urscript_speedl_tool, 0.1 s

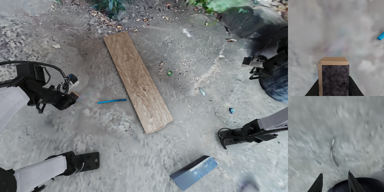R 683 562 359, 3 100 3, 42 -4 91, 40. L -313 567 181, 12 97 22, 84 2 -53, 39. Camera 632, 7 93 35, 100 -8 0

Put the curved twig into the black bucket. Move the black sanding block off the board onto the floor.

speedl(in_tool([0.000, 0.000, 0.000, 0.00, 0.00, 0.00]), a=5) # right
rq_move(145) # right
speedl(in_tool([-0.004, 0.002, 0.003, 0.00, 0.00, 0.00]), a=5) # left
rq_move(164) # left
